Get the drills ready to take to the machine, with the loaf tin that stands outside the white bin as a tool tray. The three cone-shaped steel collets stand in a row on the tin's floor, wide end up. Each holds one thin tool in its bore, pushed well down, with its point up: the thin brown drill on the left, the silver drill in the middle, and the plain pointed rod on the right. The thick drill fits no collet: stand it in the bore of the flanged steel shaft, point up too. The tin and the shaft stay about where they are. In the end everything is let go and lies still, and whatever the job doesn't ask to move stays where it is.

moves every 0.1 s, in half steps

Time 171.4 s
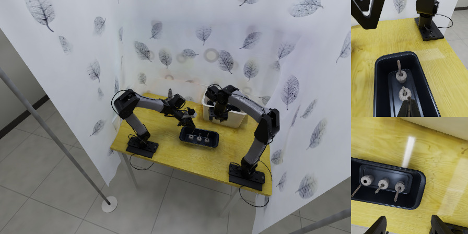C548 R559703427500598518600501495056 L529717425578547459453501412004

hold
L496510500
L496516500
L496522500
L494526501
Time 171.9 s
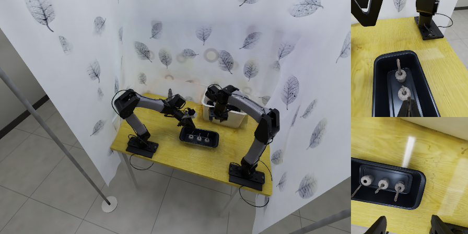C548 R559703427500598518600501495056 L529718425577548458453499412004

L494528501
L494530501
L494530501
L494522501
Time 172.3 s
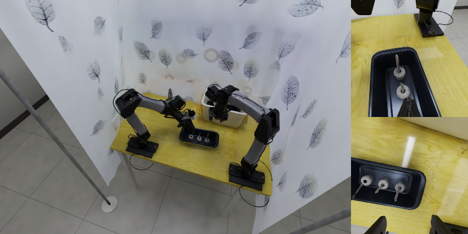C548 R559703427500598518600501495056 L529721425577549458453498412004

L497514502
L497510502
L495510503
L494512501
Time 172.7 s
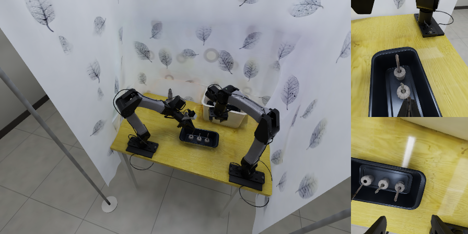C548 R559703427500598518600501495056 L529721425577548458453498412004

L494512501
L496510500
hold
hold
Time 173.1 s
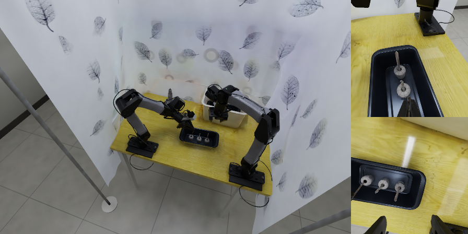C548 R559703427500598518600501495056 L528722425578548459453500412004

hold
hold
hold
L497506499
L497508499
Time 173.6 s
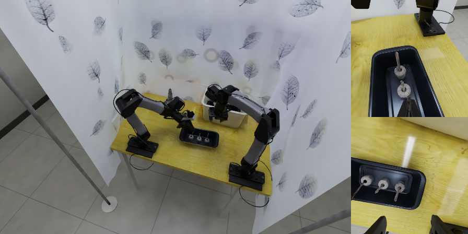C548 R559703427500598518600501495056 L528723425578548459453500412004

L498510501
L500508500
L500506500
L502506499
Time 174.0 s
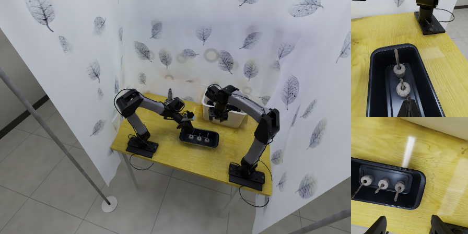C548 R559703427500598518600501495057 L528724425577548459453500412004

L503506498
L505506497
L504506495
L504504495
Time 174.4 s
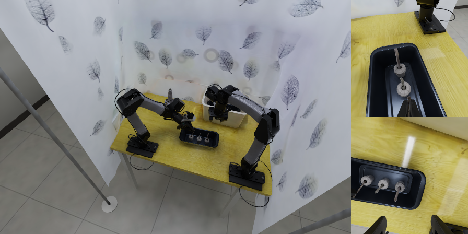C548 R559703427500598518600501495057 L528725425578547459453500412004

L504504495
L505504497
L503506498
L502504496
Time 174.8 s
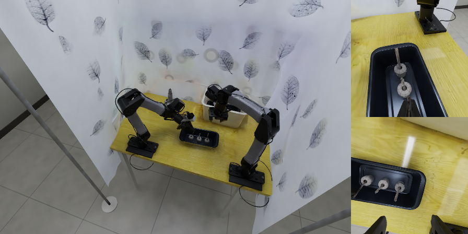C548 R559703427500598518600501495057 L528725425578547459453501412004

L502502496
L502502496
L502502496
L502502496
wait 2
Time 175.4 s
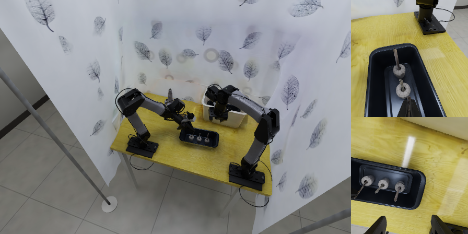C548 R559703427500598518600501495057 L529725425578547458453501412004

hold
hold
L499490506496502486498
L499476510495504473498
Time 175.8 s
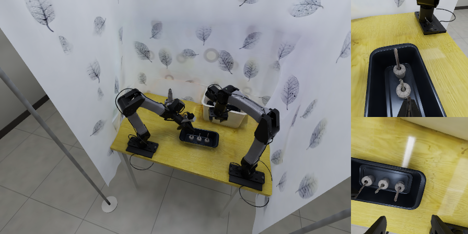C548 R559703427500598518600501495057 L529726425579546459453501412004

L495474510491506466498
L494470513490506461498
L489482509489506467498
L488492507490504476498
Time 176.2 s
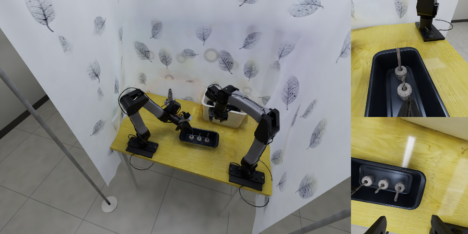C548 R559703427500598518600501495057 L526727426584534457454500411004

L487496506491504482498
L492490502495504484498
L497492502497504488498
L498494501498504489498
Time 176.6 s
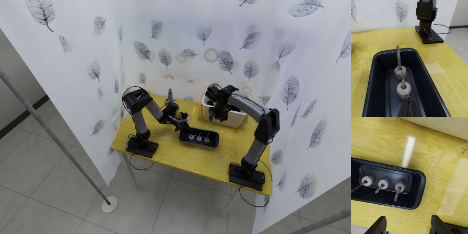C548 R559703427500598518600501495057 L525728427585529456454500411004

L498498501500504493498
L497502502500502493498
L497502502500502496498
L497506502
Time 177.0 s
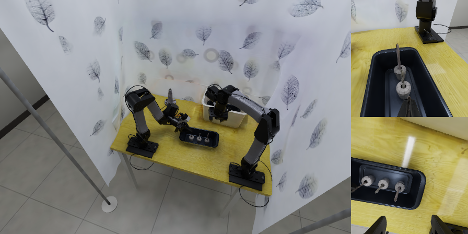C548 R559703427500598518600501495057 L525730427585528456454500411004

L497506502
L496508500
L496506500498502497498
L497498502
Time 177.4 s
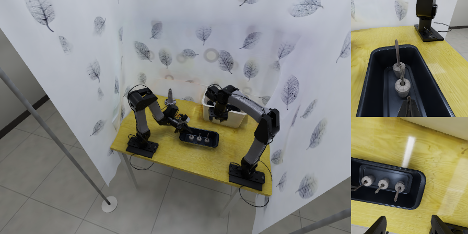C548 R559703427500598518600501495057 L525732427585528455454499411004

L498494504
L497494502
L497494502
L497496502
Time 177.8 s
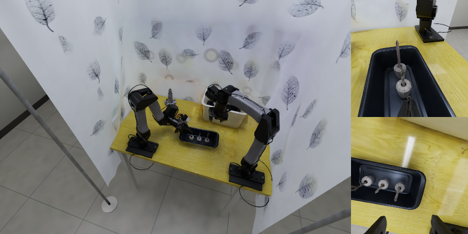C548 R559703427500598518600501495057 L525731427585527455454500411004

L496496500
hold
hold
hold
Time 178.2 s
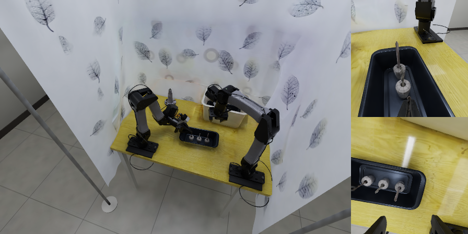C548 R559703427500598518600501495057 L525731427585526454453500412004

hold
hold
L500500500501500502522
L500500500501500502522
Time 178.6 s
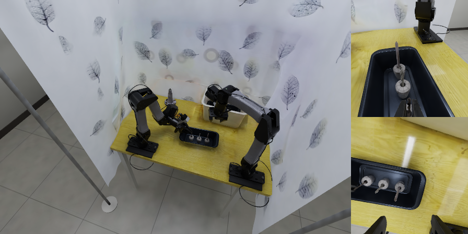C548 R559703427500598518600501495057 L525731427585526454453500412016

L500502500501500502515
hold
hold
hold
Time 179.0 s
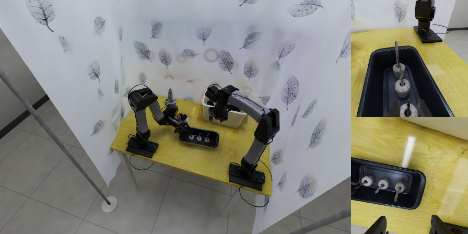C548 R559703427500598518600501495057 L525731427585526454453499412024

L495494503
L487490506500500500500
L477482509498502501500
L470480509
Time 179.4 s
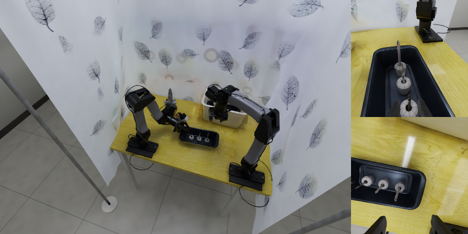C548 R559703427500598518600501495057 L522730428585527456454499411024

L469474503494506506500
L473466498493506504500
L478456499491506505500
L481454500490504506500
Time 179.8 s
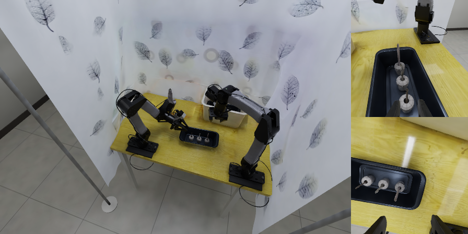C548 R559703427500598518600501495057 L518724429585528455454498411024

L493438504497502502500
L501424506502504496500
L504442502502504496500
L503468501
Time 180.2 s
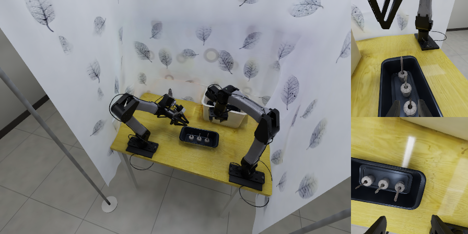C548 R559703427500598518600501495057 L518715431585527455454501411024

L499492498
L500494500
L503492501
L504490502
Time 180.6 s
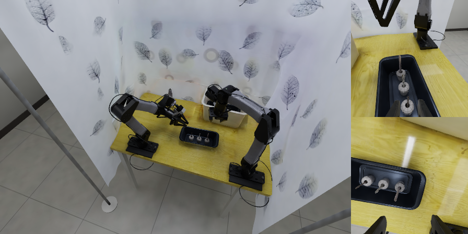C548 R559703427500598518600501495057 L518715430585528455453498412024

L504488502
L504490502
L503496501
hold
